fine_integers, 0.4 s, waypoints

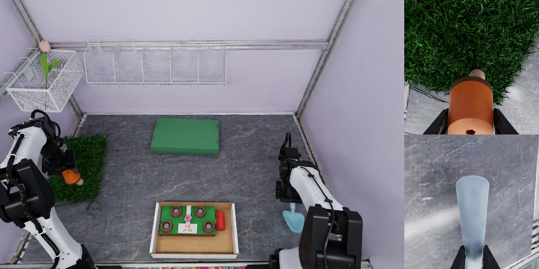R 233 -391 66, 4 -33 -94, -25 -92 31, 19. L 331 444 104, -1 0 -100, 39 -92 0, 46. Camera -128 -54 864, 65 -1 -76, -1 -100 0
23271,-39121,6581,27933,-3481,1141,1921,33091,44411,10428,-30780,-6180,89,4632

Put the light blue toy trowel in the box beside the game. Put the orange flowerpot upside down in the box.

23290,-38908,7764,27850,-3606,1419,776,33317,44556,10950,-30805,-6161,-67,3860
